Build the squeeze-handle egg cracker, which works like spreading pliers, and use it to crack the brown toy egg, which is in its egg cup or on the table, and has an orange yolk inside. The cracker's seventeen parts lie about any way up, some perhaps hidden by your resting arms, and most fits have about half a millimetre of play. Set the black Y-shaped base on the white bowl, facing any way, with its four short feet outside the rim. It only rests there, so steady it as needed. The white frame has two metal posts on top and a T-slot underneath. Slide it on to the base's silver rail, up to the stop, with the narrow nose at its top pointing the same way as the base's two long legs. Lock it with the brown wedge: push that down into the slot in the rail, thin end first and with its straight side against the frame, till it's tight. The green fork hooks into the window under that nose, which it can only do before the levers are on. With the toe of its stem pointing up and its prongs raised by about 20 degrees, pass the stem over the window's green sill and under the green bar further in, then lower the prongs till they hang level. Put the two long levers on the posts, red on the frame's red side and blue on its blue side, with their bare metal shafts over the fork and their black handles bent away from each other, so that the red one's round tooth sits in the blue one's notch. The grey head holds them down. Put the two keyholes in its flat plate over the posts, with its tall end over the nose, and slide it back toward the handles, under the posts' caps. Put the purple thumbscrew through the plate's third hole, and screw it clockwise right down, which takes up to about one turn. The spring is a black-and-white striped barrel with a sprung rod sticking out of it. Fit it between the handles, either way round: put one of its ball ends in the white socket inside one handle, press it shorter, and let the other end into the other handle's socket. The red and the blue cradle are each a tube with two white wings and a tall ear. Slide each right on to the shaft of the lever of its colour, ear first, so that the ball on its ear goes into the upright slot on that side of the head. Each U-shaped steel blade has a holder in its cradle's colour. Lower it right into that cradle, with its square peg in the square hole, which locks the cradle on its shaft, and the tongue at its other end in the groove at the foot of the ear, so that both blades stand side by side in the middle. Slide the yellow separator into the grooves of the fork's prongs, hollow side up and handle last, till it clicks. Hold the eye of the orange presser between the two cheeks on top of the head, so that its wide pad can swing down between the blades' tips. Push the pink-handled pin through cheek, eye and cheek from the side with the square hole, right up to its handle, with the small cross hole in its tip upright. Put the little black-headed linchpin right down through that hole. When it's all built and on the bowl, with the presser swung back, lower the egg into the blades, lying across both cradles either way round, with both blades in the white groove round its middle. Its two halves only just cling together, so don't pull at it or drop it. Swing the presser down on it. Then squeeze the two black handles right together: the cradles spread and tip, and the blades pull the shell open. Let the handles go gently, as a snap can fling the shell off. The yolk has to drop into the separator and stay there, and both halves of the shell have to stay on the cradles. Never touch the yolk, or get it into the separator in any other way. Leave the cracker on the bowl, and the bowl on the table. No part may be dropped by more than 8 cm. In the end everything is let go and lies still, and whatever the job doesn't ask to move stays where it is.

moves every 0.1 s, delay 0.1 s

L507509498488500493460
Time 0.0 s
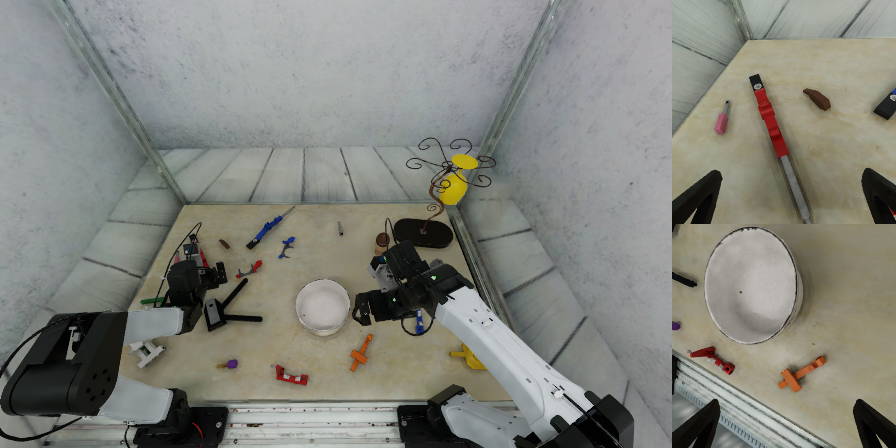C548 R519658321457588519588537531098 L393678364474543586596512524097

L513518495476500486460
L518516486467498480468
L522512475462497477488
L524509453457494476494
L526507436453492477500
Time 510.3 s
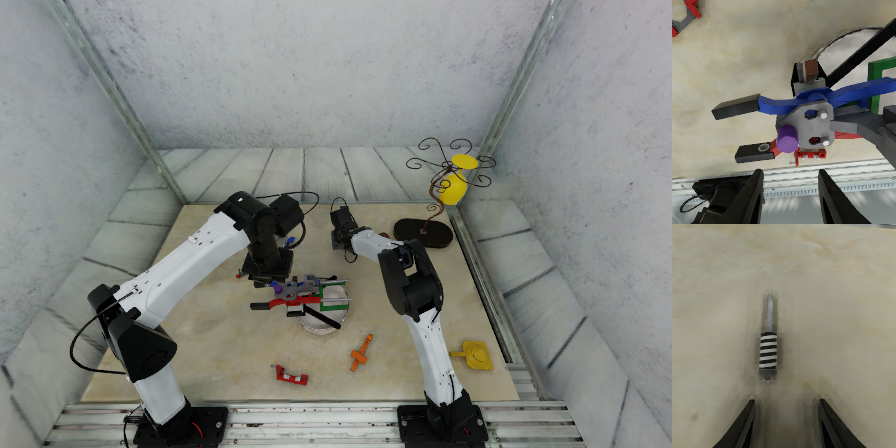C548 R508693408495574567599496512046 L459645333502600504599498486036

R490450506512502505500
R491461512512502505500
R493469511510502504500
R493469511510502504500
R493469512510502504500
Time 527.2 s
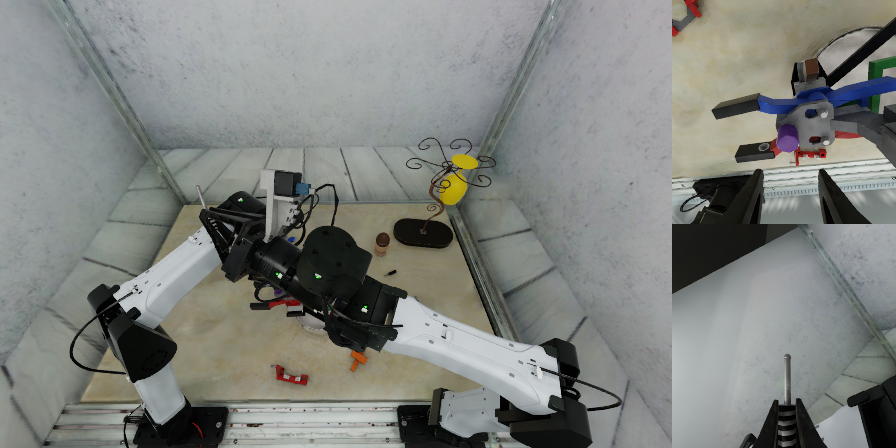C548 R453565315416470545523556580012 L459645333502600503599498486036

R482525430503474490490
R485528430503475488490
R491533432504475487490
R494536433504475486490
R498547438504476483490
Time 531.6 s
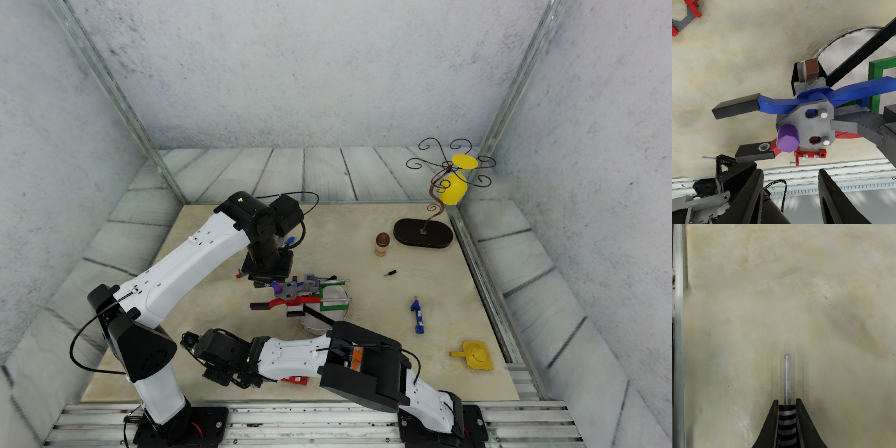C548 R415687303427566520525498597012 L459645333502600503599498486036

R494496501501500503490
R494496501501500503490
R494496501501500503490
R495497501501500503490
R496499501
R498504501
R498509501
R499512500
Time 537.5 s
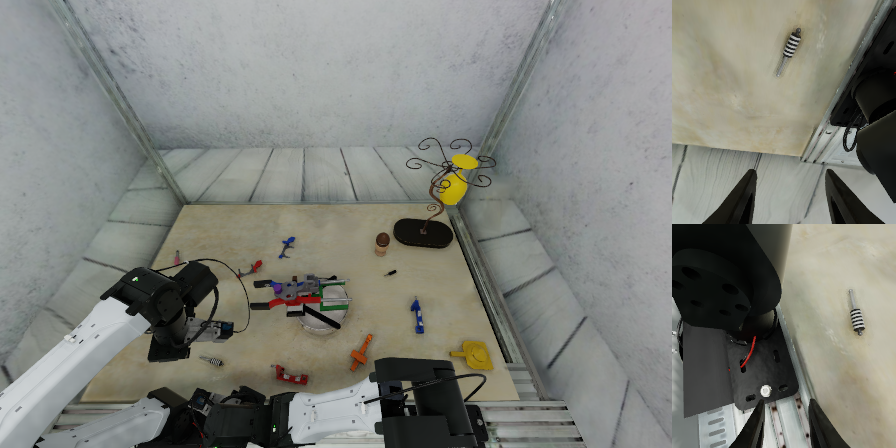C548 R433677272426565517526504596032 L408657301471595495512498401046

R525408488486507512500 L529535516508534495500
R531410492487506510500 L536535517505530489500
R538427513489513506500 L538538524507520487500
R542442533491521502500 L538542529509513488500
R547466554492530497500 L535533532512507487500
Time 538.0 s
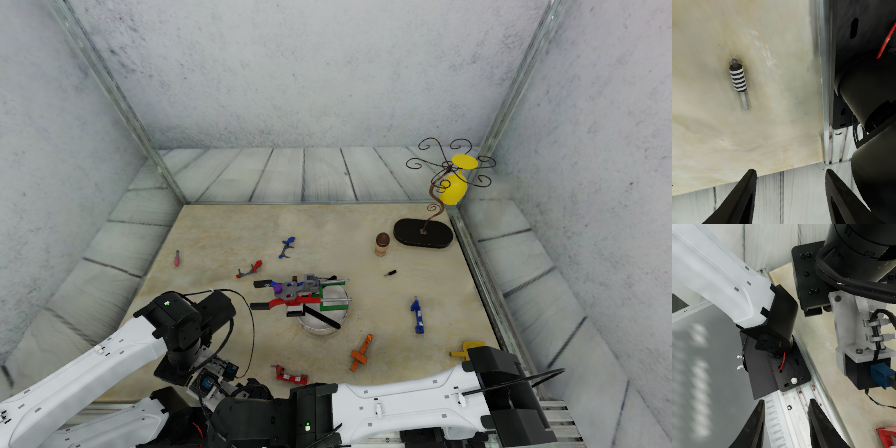C548 R442646270419557516533522592032 L411670295465593493476483404046

R551482571493538494500 L532522533514503486500
R559492576494542493500 L531513533515501485500
R564494573494544493500 L528510531514501486500
R571494566495545494500 L527510529513501487500
R576495562496545494500 L526509528513501488500
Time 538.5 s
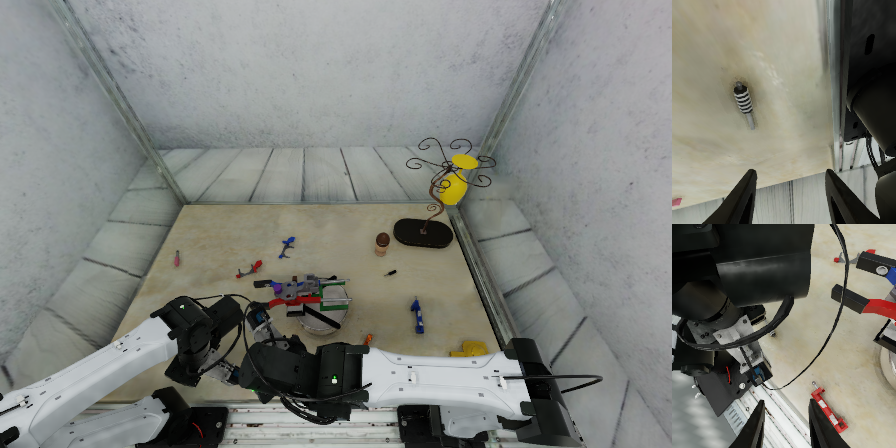C548 R460645296439567542571524566032 L413674297465594494472484405046

R581497555498546494500 L525509527513501488500
R586499550499546493500 L525509527513501488500
R591502541500546492500 L525509527513501488500
R596506536500546490500 L525509527513501488500
R573503522501533492500 L525509527513501488500
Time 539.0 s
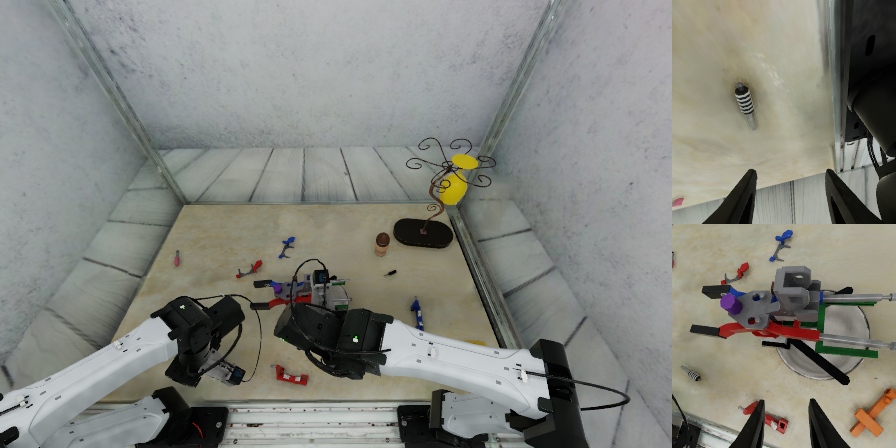C548 R488647317475574562597519517032 L413674297465594494471484406046

R548498510502520494500 L525509527512500488500
R526493502504510497500 L524509527512500488500
R517491500504506498500 L523509526512500488500
R515490501504505499500 L522508525512500489500
R514490501504504499500 L522508525511500489500
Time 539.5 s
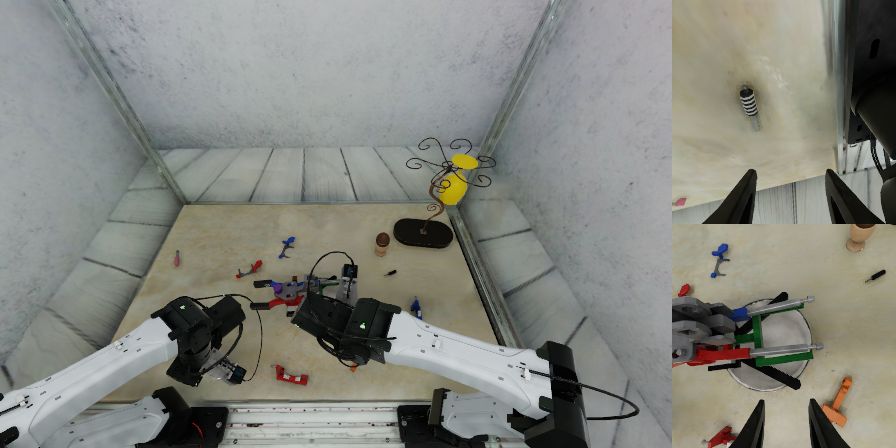C548 R500650321492576564599514496032 L414675297466594495471485405046

R513490501504503499500 L522508525511500489500
R513490501504503499500 L522508525511500489500
R513490501504503498500 L522507525511501489500
R513490501504503499500 L522507525511500489500
R513490501504503499500 L521507525511500490500
R513490501504503499500 L521507525511500490500
R513490501504503499500 L521507525511500490500
R513490501504503499500 L521507525512500490500
R513490501504503499500 L521507525512500490500
R513490501505503499500 L521507525512500489500
R511491501504503499500 L521507525511500489500
R507495501503502498500 L521507525511500490500
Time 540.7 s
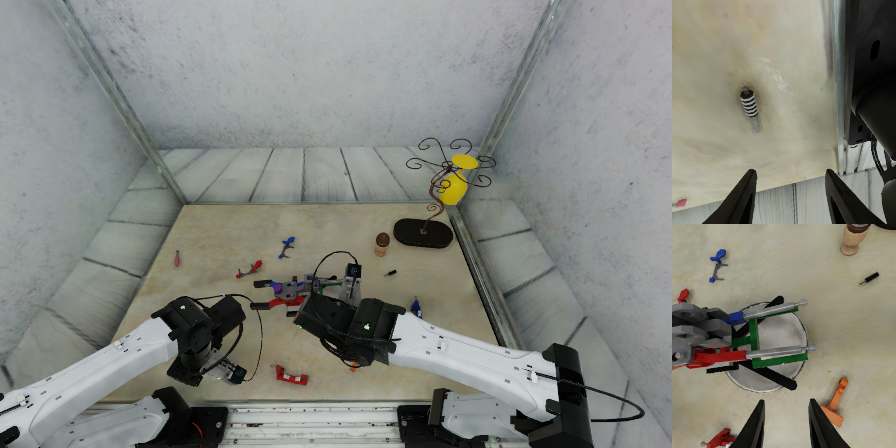C548 R502648321493575566599514495032 L414675297467594495471485406046

R504498500 L521507525512500490500
R503498500 L522507525512500490500
R502499500 L521507525512500490500
R502498501 L521507525511500489500
R502498501 L521507525511500490500
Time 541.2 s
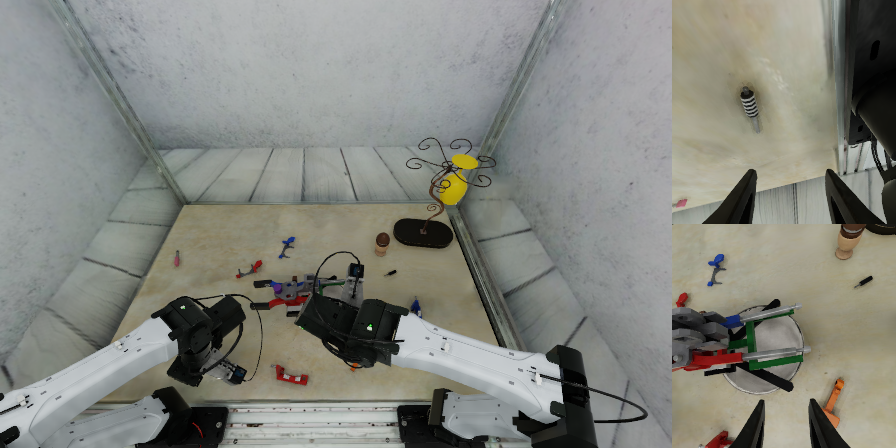C548 R503648321494574567599513494032 L414675297467594495471485406046

R502498501 L521507525512500490500
R502498501 L521507525512500490500
R502499501 L519516526512499490500
L517522527512499490500
L516526527512499490500
L518520529512500489500
L519518531513500489500
L519517531513501489500
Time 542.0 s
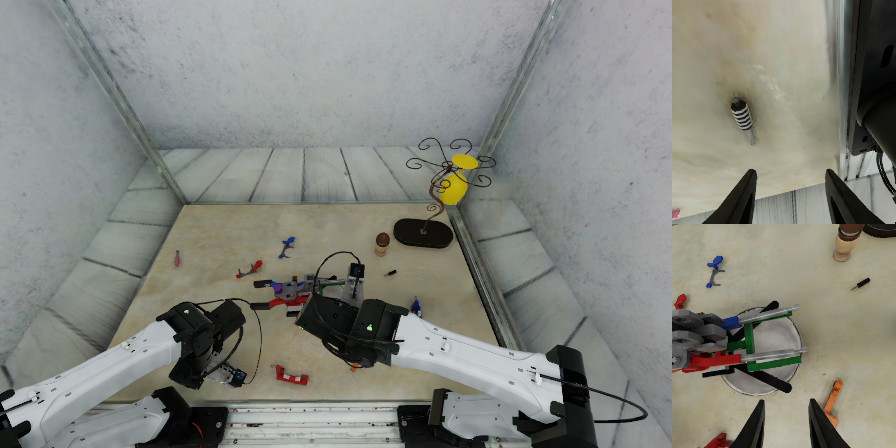C548 R504648321495574567599513494032 L413680297467594494471484406046

L518517530513501490500
L517517530513500490500
L517516530513500490500
L517516530513500491500
L517515530513500491500
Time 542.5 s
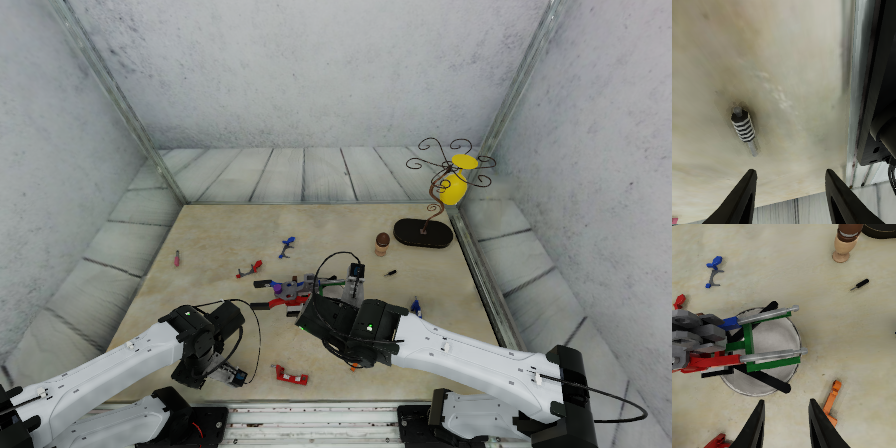C548 R504648321495574567599512494032 L413684297468594495471485406046

L518512530513500491500
L518509529513500491500
L518507529513500491500
L517507528512500491500
L517507527512500491500
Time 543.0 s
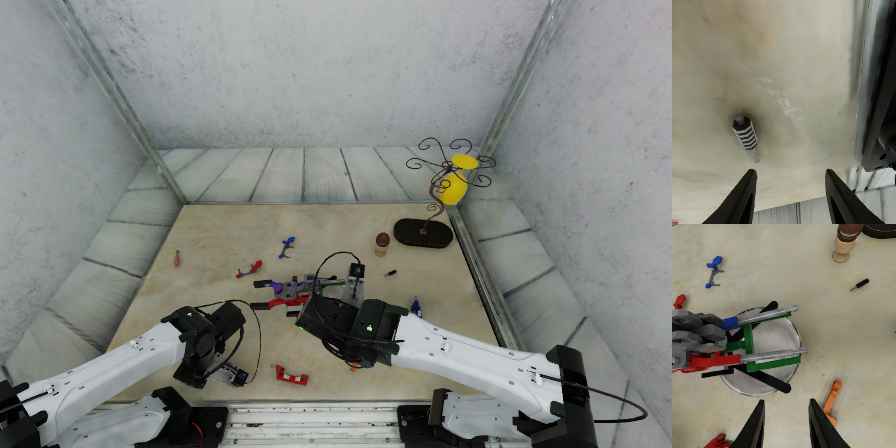C548 R504648321495574567599512494032 L413685298468595495470485406046

L517507527512500491500
L517506527512500492500
L517506527512500492500
L517506527512500492500
L517506527512500491500
L517506527512500491500
L516506526512500492500
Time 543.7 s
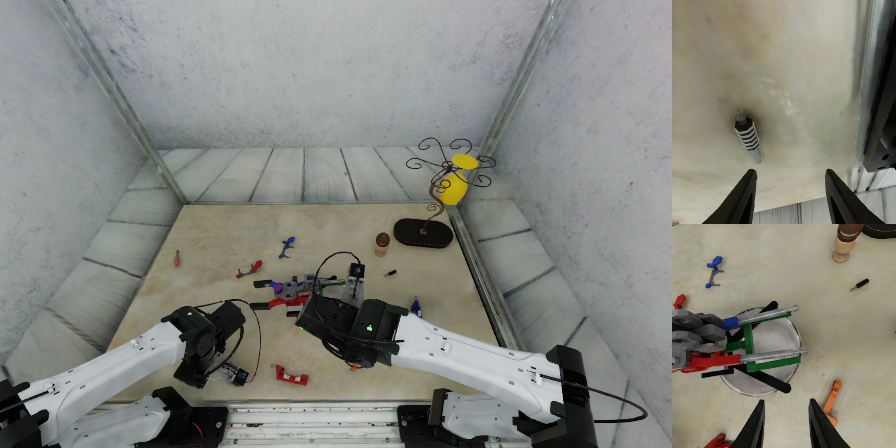C548 R504648321495574567599512494032 L413686298469595495470485406046

L516506525512500492500
L516505524511500492500
L515505524511500492500
L515505524511500493500
L515505524511500493500
L515505524511499493500
L515505524511499492500
L516505524511499492500
L516505524511499492500
L515505524511499492500
L515505524511499492500
L515505524511500492500
L516505524511500492500
L516505524511500492500
L515508524511500493500
L514511524511500493500
L513512524511500493500
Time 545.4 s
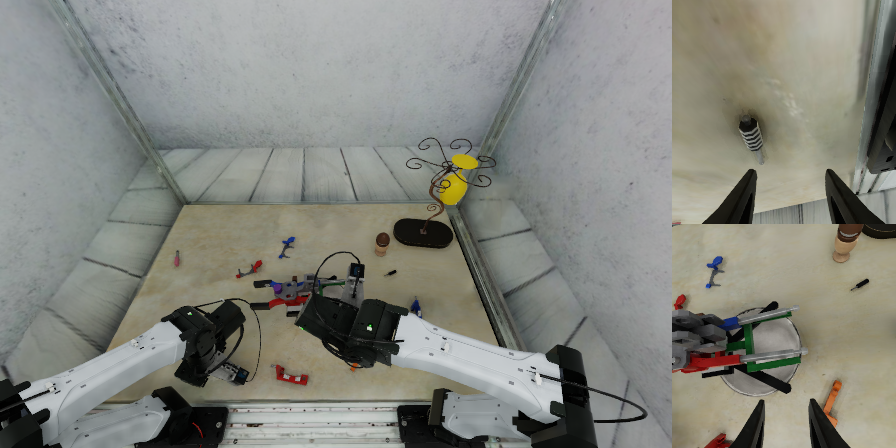C548 R504647321495574567599512494032 L413686299469595496470486406046

L514510524511500492500
L515507525512499492500
L515506525512499492500
L515506525512500492500
L515506524511500493500
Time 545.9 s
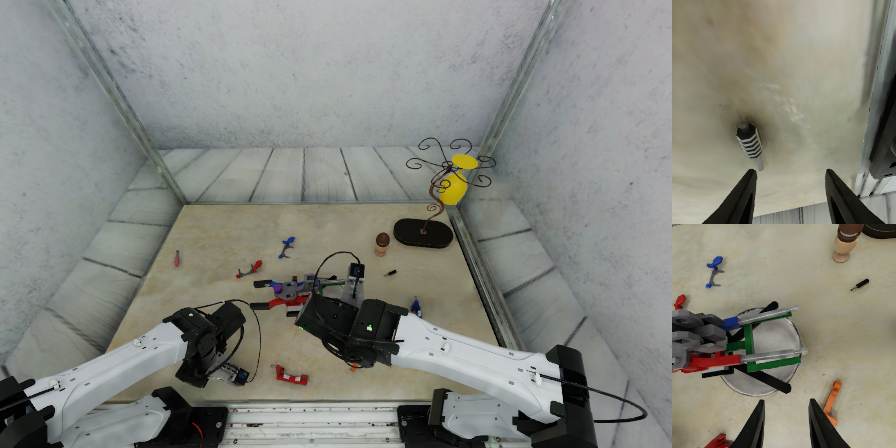C548 R504647321495574567599512494032 L413688299469595496470486406046

L514505524511500493500
L514505524511499493500
L515505524511499493500
L515505524511499493500
L515505524511499492500
L515505524512499492500
L514509525512500492500
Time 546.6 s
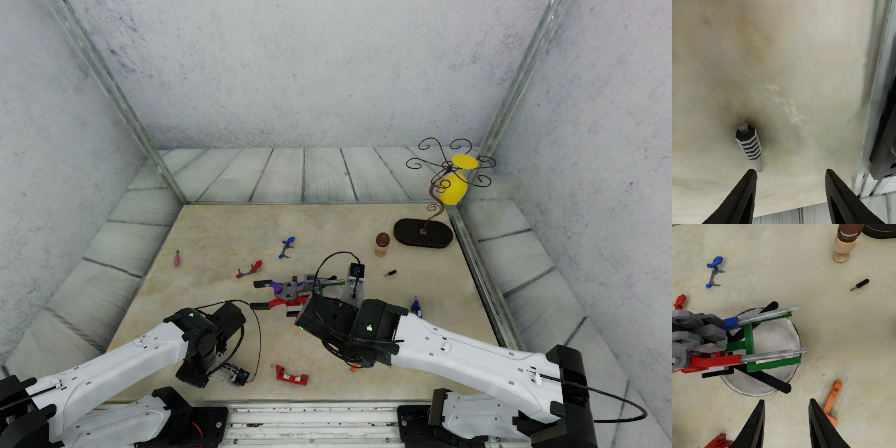C548 R504647321495574567599512494032 L413688299469595495470486406046

L513512525512500493500
L512514525512500493500
L512514526512500492500
L512514527512499492500
L513514527512500492500
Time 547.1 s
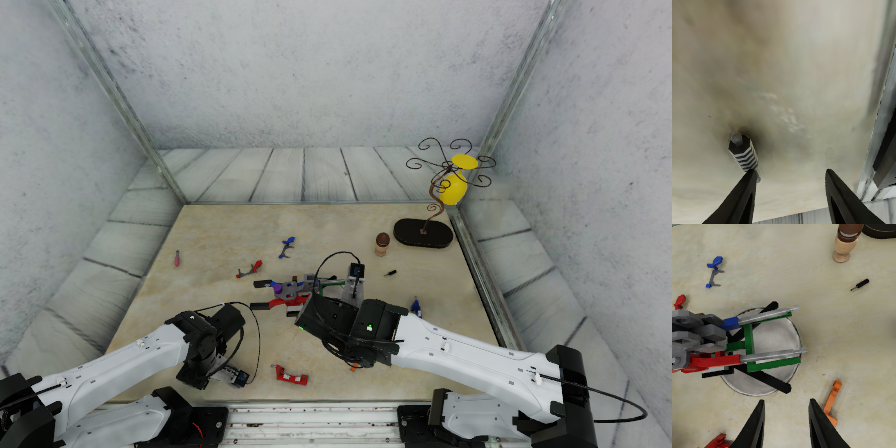C548 R504647321495574567599512494032 L412691298469595495470486406046

L514513527512500493500
L514510527512500493500
L514507527512500493500
L514505526512500492500
L514505525511500493500
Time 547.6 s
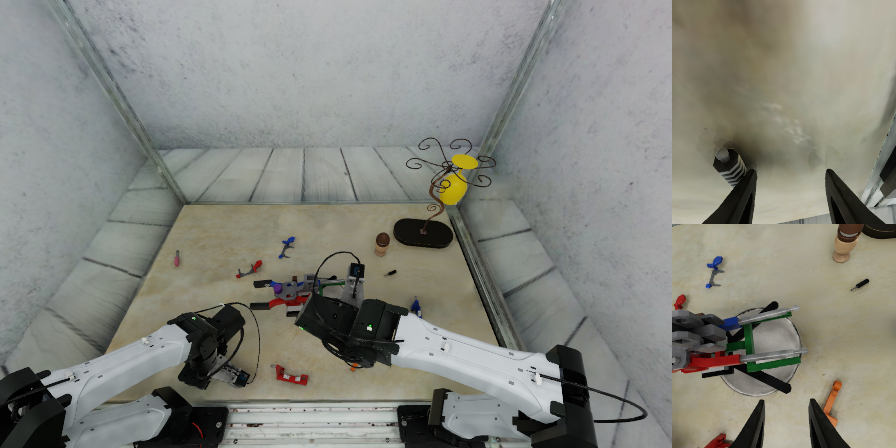C548 R504647321495574567599512494032 L412693299470595495470486406046

L514505525511500493500
L514505525511500493500
L514505525512500493500
L514505525512500493500
L514505525512500493500
L514504525511500493500
L514504524511500493500
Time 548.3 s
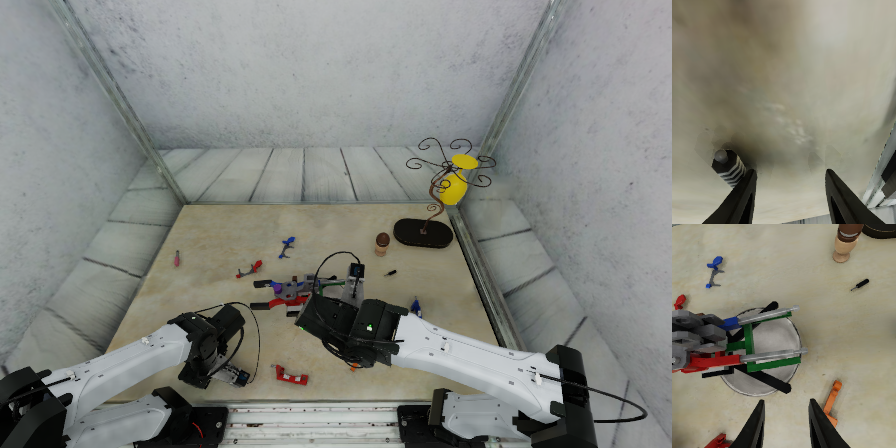C548 R504647321495574567599512494032 L412693299470595496470486406046

L513504523511500493500
L512504522510500494500
L512504522510500494500
L512503522510500494500
L512503522510500494500
L512503522510499494500
L512503522510499494500
L512503522510499494500
L512503522510499494500
L512503522510499494500
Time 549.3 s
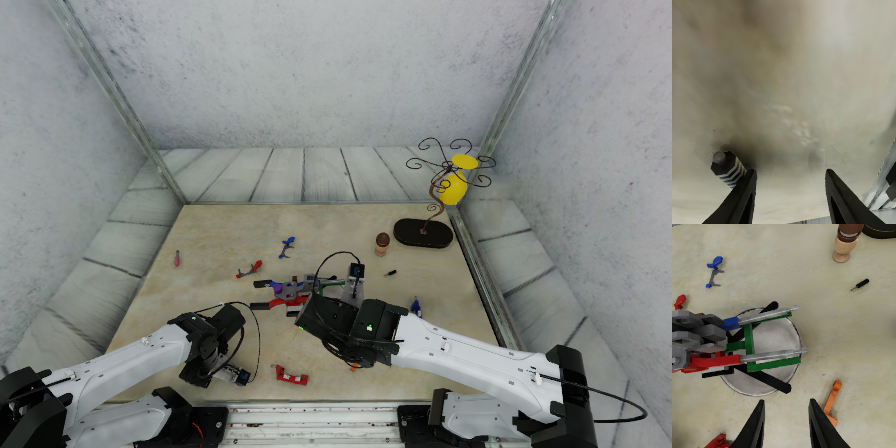C548 R504647321495574567599512494032 L412693300470595497470488405046

L511503520510500494500
L509503517508500495500
L507502514507500496500
L506501511505500497500
L506501510505501497500
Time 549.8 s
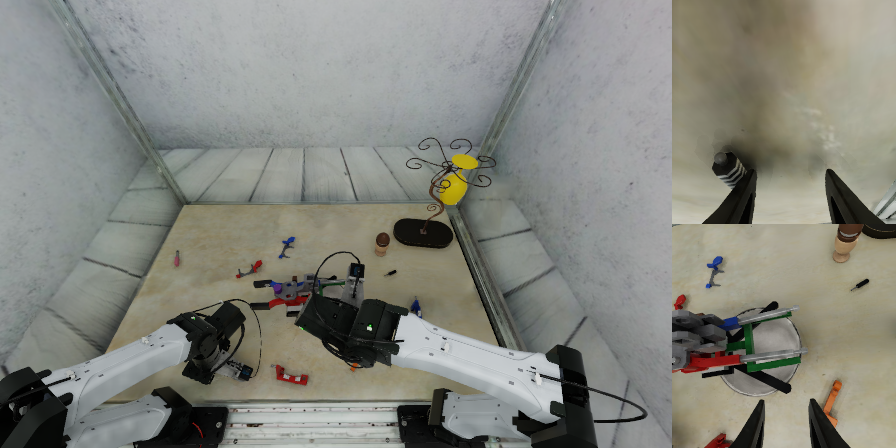C548 R504647321495574567599512494032 L413694302473596501470492405046

L506501510505501497500
L506501510505501497500
L506501510505500497500
L506501509505500498500
L506501509505500498500
L506501509505500497500
L505501509504500497500
L505501509504500497500
L506501509505500498500
L506501509505501498500
L506501509505501497500
L505501509504500497500
L506501509504500497500
L506501509505501497500
L506501509505501498500
L506501509505501498500
L506501509505500497500
L505501509504500497500
L506501509504500497500
L506501509505501497500
L506501509505501498500
L506501509505500498500
L506501509505500497500
L505501509504500497500
L506501509504500497500
L506501509505501497500
L506501510505501498500
L506501509505500498500
L506501509505500497500
L506501509504500497500
L506501509504500497500
L506501509505501497500
L506501509505501498500
L506501510505501498500
L506501509505500497500
L506501509504500497500
L506501509504500497500
L506501509505501497500
L506501509505501498500
L506501509505501498500
L506501509505500497500
L506501509504500497500
L506501509504500497500
L506501509505501497500
L506501509505501498500
L506501509505500498500
L506501509505500497500
L506501509504500497500
L506501509504500497500
L506501509505501497500
L506501510505501498500
L506501510505500498500
L506501509505500497500
L506501509504500497500
L506501509504501497500
L506501509505501497500
L506500509505501498500
L506500510505500498500
L506501509505500497500
L506501509504500497500
L506501509504500497500
L506500509505501497500
L506500509505501498500
L506500510505500498500
L506500510505500497500
L506501509504500497500
L506501509504501497500
L506501509505500497500
L506500509505500498500
L506500509505500498500
L506501509505501497500
L506501509504500497500
L506501509504500497500
L506500509505500497500
L506500510505500498500
L506500509505500498500
L506500510505501497500
L506501509504500497500
L506501509504500497500
L506500509505500497500
L506500510505500498500
L506500510505500498500
L506500509505501497500
L506501509504500497500
L506501509504500497500
L506500509505500497500
L506500509505501498500
L506500510505500498500
L506500510505500497500
L506501509504500497500
L506501509504501497500
L506500510505500497500
L506500510505500498500
L506500510505500498500
L506500510505500497500
L506501509504500497500
L506501509504501497500
L506500509505500497500
L506500509505500498500
L506500510505500498500
L506500510505500497500
L506501509504500497500
L506501509504500497500
L506500509505500497500
L506500510505500498500
L506500510505500498500
L506500509505501497500
L506501509504500497500
L506501509504500497500
L506500509505500497500
L506503510505500498500
L506505510505500498500
L506507509505501498500
L500500500500500500500
hold
L501499500
L501498500
L501498501
L503499504
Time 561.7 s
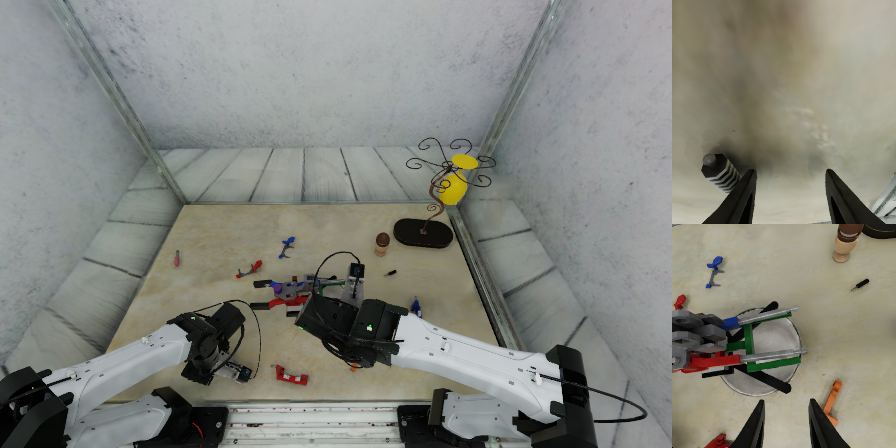C548 R504647321495574567599512494032 L413694301472596499470490405046

L504499506503500498460
L505499507503500498460
L505499507504500498475
L505499508504500498500
L505499508504500498500
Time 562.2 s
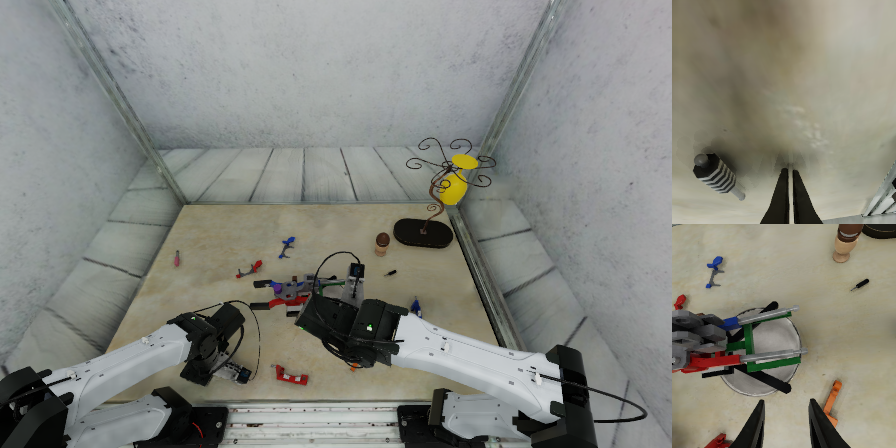C548 R504647321495574567599512494032 L412694301471596498470489405000

L505499508504500498500
L505499508504500498500
L505499508504501498500
L505499508504500498500
L505499507503500498500
L505499507503500498500
L504499507503500498500
L504499507503500498500
L504499507503500498500
L505499507504500498500
L505499507504500498500
L504499507504500498500
L504499507503500498500
L504500507503500498500
L504500507503500498500
L504500507503500499500
L504499507503500499500
L504499507503500499500
L504500506503500498500
L504500506503500498500
L504500506503500498500
L504500506503500498500
L504500506503500498500
L504499506
L503499505
L503499505
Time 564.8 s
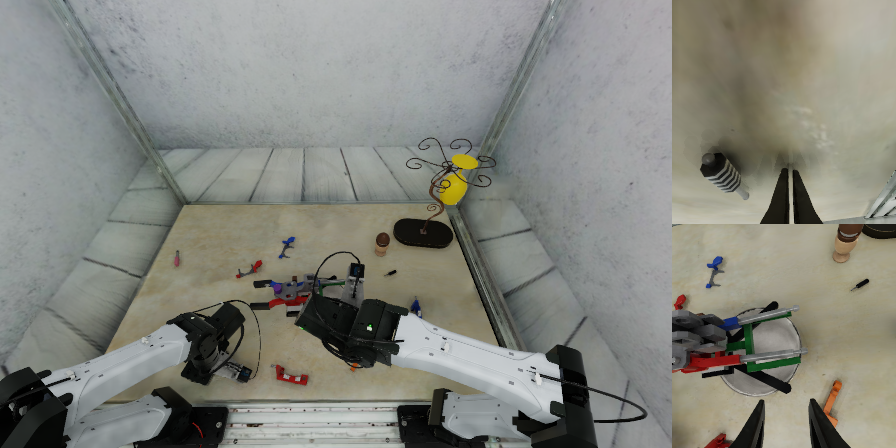C548 R504647321495574567599512494032 L413694301472596499470491405000

L503499505
L503499505502500499540
L503499505502500499540
L503499505502500499531
L503499505502500499507
L503499505
L503499505
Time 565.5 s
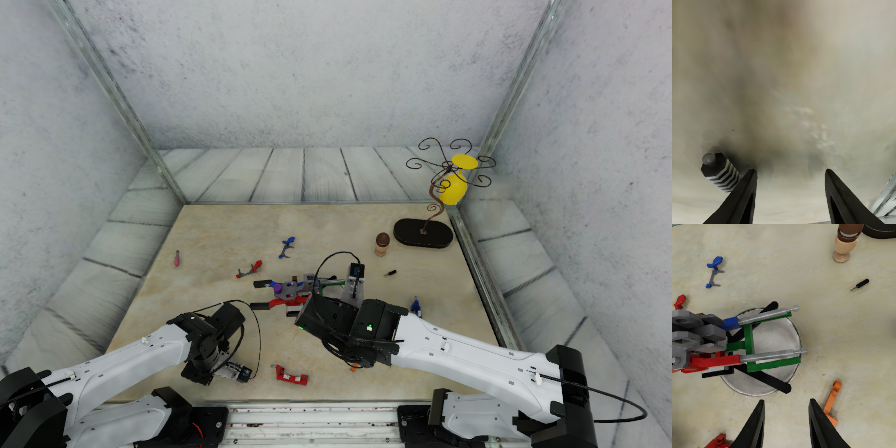C548 R504647321495574567599512494032 L413694302472596500470491405045

L502499504
L502499503
L508489506504500498500
L514480511506501496500
L516469509506500496500
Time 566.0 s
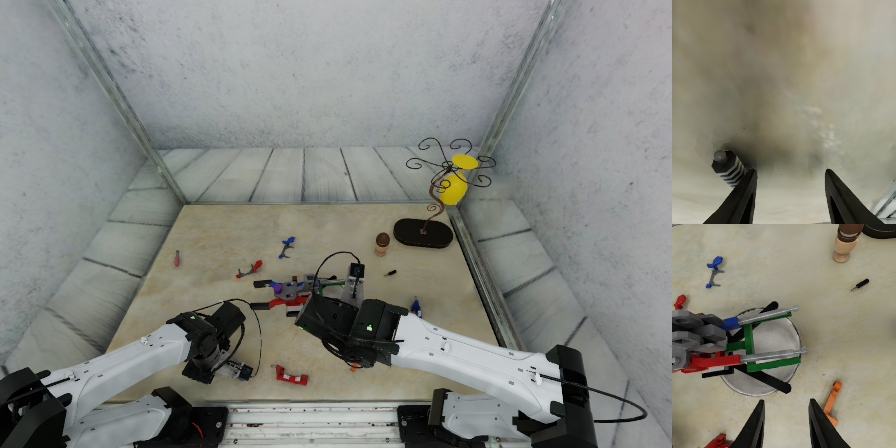C548 R504647321495574567599512494032 L414693303474596502470494405045

L513465503504499498500
L508464494
L505464489498498502500
L500476488497498502500
L496487489497498502500
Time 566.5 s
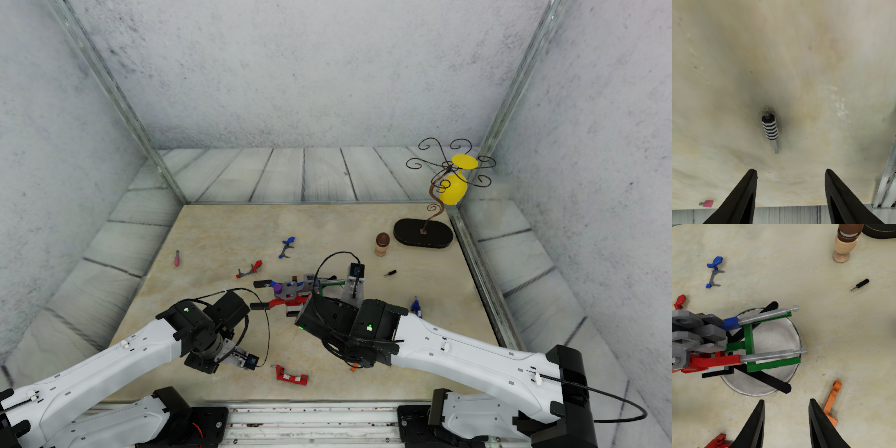C548 R504647321495574567599512494032 L421679307478597510469503405045

L494497490496498502500
L496499493497499502500
L498499496
L499499497
L499499497
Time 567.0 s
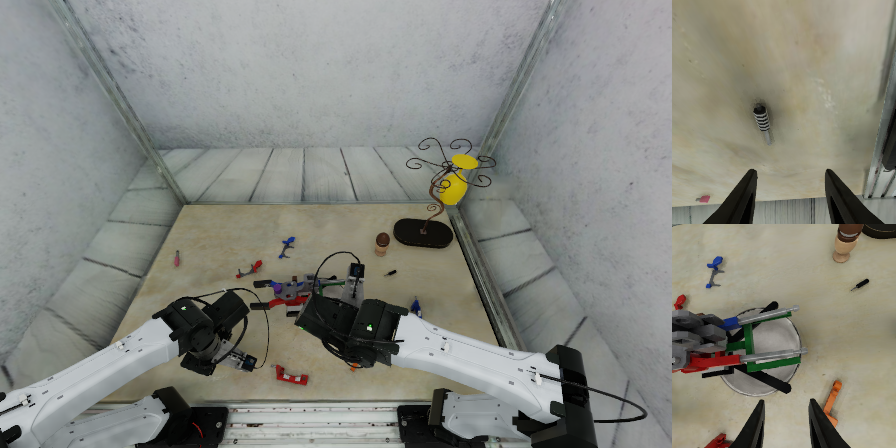C548 R504647321495574567599512494032 L420677305476597508470500405045

L499499498
L499499498
L500499498
L500499498
L499499498
L500499498
L500499498
L499499498
L500499498
L500499498
L500499498
L500499498
L500499498
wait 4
